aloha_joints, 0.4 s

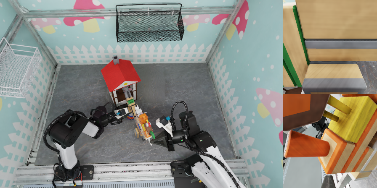R joints 22 40 35 -42 -64 -9, 99 -101 216, -7 94 -32, 82 -13 -55, 0. L joints -31 110 30 70 32 30, 319 13 93, 44 -88 -15, -84 -35 -41, 30. Camera -105 -27 986, 51 -3 -86, -3 -100 2
[-0.535, 1.916, 0.518, 1.230, 0.567, 0.520, 0.32, 0.387, 0.705, 0.616, -0.735, -1.120, -0.152, 0.00]

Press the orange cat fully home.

[-0.535, 1.911, 0.514, 1.212, 0.565, 0.520, 0.00, 0.403, 0.691, 0.613, -0.678, -1.088, -0.142, 0.00]
